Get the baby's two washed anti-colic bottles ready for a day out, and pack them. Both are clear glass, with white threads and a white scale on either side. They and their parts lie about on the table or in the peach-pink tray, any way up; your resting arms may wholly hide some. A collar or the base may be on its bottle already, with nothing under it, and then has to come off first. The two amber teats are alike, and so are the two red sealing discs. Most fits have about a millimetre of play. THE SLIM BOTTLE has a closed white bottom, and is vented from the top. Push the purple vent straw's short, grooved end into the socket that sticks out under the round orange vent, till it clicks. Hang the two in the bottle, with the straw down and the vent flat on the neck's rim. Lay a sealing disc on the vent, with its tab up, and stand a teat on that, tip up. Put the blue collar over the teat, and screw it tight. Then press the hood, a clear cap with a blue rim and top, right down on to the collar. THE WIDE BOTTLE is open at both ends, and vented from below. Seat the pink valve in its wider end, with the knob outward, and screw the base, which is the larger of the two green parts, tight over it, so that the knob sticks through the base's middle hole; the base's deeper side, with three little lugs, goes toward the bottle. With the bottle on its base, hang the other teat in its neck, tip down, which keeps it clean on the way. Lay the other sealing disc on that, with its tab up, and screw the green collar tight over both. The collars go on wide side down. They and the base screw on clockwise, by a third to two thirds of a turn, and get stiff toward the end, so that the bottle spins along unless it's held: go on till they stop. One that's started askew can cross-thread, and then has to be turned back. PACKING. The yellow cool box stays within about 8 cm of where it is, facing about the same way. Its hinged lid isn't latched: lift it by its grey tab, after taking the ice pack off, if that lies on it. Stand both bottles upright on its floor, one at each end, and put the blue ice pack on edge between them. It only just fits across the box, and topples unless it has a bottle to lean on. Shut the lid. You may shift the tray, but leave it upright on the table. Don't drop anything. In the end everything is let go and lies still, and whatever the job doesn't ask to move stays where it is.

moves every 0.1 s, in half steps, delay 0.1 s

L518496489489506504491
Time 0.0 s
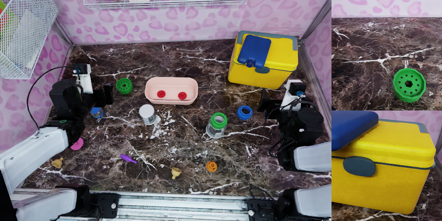C562 R586640342509518598600496491093 L429633352509545589600498491093

L538494480479512507491
L551484470470516509495
L558468469469520513500
L555472462465520517500
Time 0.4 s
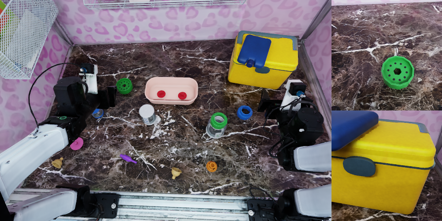C562 R586640342509518598600496491093 L435633349514555583599498484084

L554486454459520518500
L555500448452520519500
L554508444450520520500
L552524444450520522500
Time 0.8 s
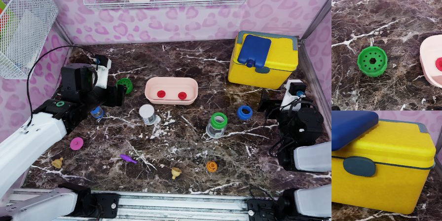C562 R586640342509518598600496491093 L446628345520569570596500472084

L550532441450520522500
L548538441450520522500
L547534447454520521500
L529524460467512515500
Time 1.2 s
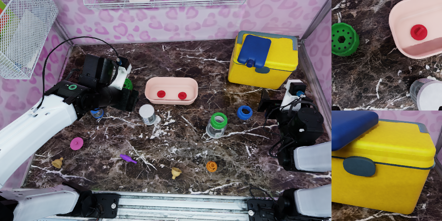C562 R586640342509518598600496491093 L457632339521585548591501459084

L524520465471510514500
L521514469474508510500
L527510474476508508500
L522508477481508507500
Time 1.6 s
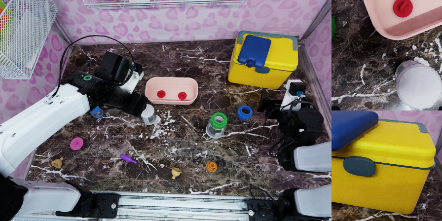C562 R586640342509518598600496491093 L462636335518592534588500452084

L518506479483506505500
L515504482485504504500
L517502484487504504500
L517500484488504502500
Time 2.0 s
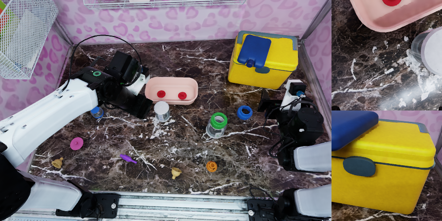C562 R586640342509518598600496491093 L465638332516595526586500449084

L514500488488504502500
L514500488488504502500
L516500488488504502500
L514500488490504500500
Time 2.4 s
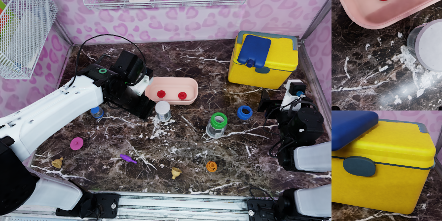C562 R586640342509518598600496491093 L467639331515597521585499447084

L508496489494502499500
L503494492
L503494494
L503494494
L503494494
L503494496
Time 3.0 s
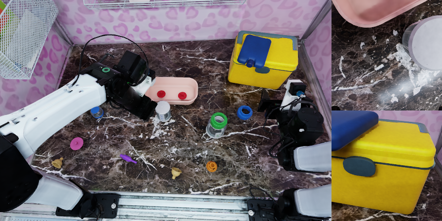C562 R586640342509518598600496491093 L468639330515597519584498446084

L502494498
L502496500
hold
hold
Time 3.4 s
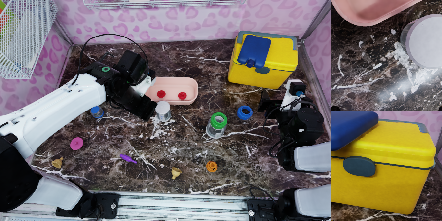C562 R586640342509518598600496491093 L469639330515597518584497446084

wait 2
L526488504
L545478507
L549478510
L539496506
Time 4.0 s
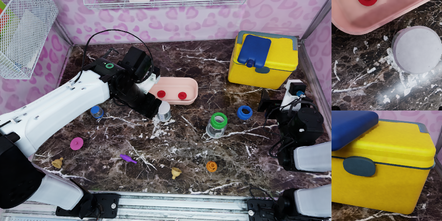C562 R586640342509518598600496491093 L474635331517597519583496445084

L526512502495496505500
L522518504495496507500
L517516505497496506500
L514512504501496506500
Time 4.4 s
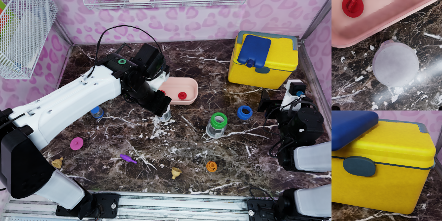C562 R586640342509518598600496491093 L481635332517597517583495445084

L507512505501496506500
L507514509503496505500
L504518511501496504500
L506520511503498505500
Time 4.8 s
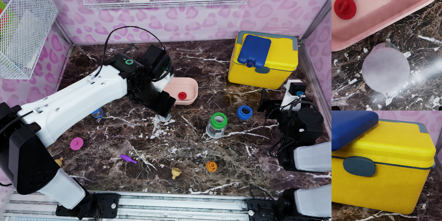C562 R586640342509518598600496491093 L483637331517597516584494446084

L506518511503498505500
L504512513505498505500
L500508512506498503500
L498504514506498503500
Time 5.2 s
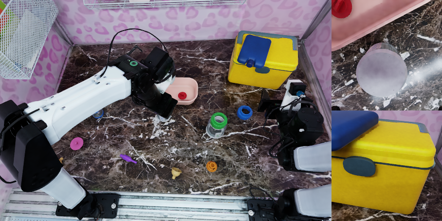C562 R586640342509518598600496491093 L484638331516598515584495446084

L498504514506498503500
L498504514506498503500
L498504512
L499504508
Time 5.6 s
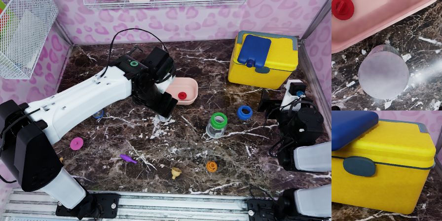C562 R586640342509518598600496491093 L484639332515597516584496446084

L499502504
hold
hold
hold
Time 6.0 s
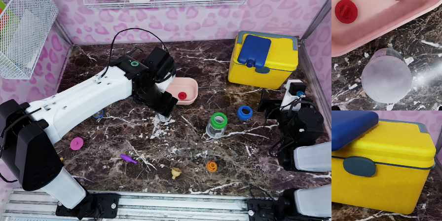C562 R586640342509518598600496491093 L484639333515597518584497446084

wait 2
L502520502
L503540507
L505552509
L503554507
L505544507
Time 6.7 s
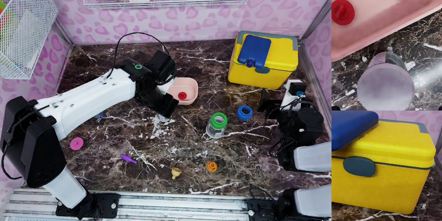C562 R586640342509518598600496491093 L485644334514597517584497446084

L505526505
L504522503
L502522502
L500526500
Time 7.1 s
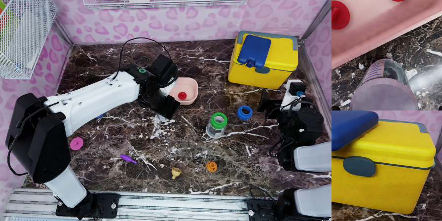C562 R586640342509518598600496491093 L486648335515597518584497446084

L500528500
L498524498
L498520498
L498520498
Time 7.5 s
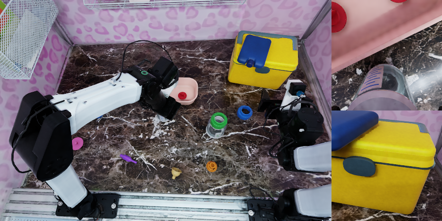C562 R586640342509518598600496491093 L487650335515597518584497446084

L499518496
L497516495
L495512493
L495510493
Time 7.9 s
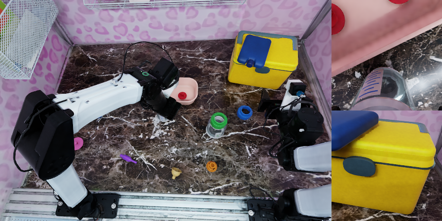C562 R586640342509518598600496491093 L487652336515597519584497446084

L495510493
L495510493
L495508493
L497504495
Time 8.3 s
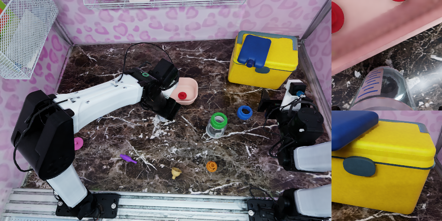C562 R586640342509518598600496491093 L487652335515597518584497446084

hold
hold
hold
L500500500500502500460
